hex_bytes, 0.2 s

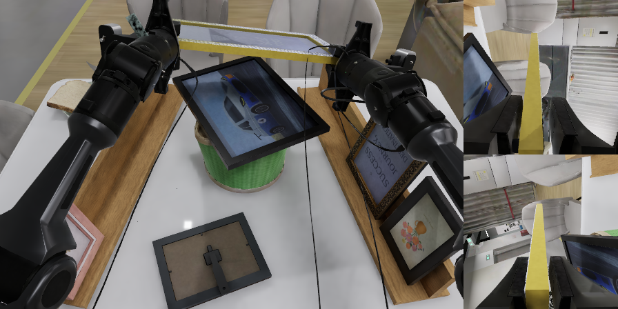R 193 376 582, -13 31 94, -14 93 -33, 14. L -108 323 568, 10 32 94, 11 -95 30, 22. Camera 706, -1 75 67, 100 1 0

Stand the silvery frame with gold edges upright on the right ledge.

80782580C7EC807807FE47FF82A7E87EA8047E7469
